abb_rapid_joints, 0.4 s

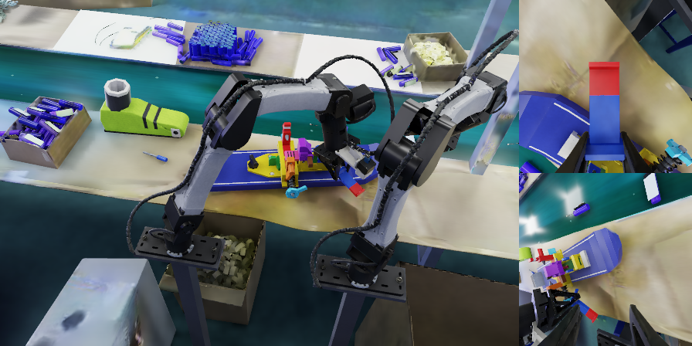R joints -36 93 85 -81 -34 -22, 290 -312 193, 35 44 -82, -13 -85 -51, 51. L joints -53 119 103 -67 13 78, 229 -144 102, -11 -23 -97, -75 66 -8, 34. Camera -579 -89 970, 66 12 -74, 19 -98 0
T_ROB_R: MoveAbsJ [-35.6,92.6,84.8,-80.6,-34.3,-22.1], vmax, fine, tool0;
T_ROB_R: g_MoveTo 51.2;
T_ROB_L: MoveAbsJ [-52.9,118.5,103.0,-67.2,12.9,78.5], vmax, fine, tool0;
T_ROB_L: g_MoveTo 33.6;

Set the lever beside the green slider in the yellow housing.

T_ROB_R: MoveAbsJ [-10.8,91.9,93.4,-91.1,-32.8,34.9], vmax, fine, tool0;
T_ROB_R: g_MoveTo 52.1;
T_ROB_L: MoveAbsJ [-38.6,91.2,73.7,-47.1,24.5,63.0], vmax, fine, tool0;
T_ROB_L: g_MoveTo 0.0;
